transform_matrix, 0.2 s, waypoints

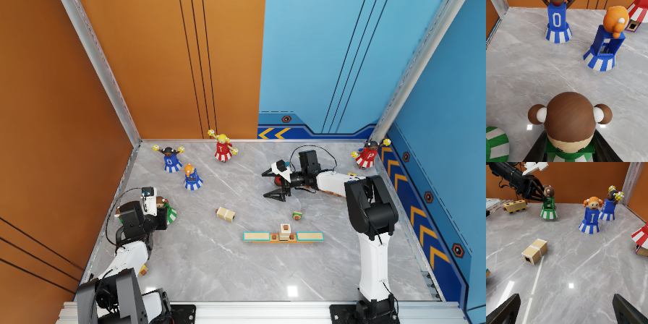R 424 -25 98, -2 97 -26, 100 2 1, 93. L 326 363 84, 82 -3 -57, -1 -100 4, 40. Camera -122 63 883, 64 0 -77, 0 -100 0
right matrix: -0.014 1.000 -0.018 0.424 0.259 0.021 0.966 -0.025 0.966 0.009 -0.259 0.098; gripper: 0.093
left matrix: 0.566 -0.014 0.824 0.326 0.024 -0.999 -0.034 0.363 0.824 0.039 -0.566 0.084; gripper: 0.040

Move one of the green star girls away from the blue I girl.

right matrix: -0.017 1.000 -0.014 0.425 0.259 0.018 0.966 -0.026 0.966 0.012 -0.259 0.097
left matrix: 0.483 0.003 0.876 0.336 -0.036 -0.999 0.023 0.374 0.875 -0.042 -0.482 0.094; gripper: 0.000
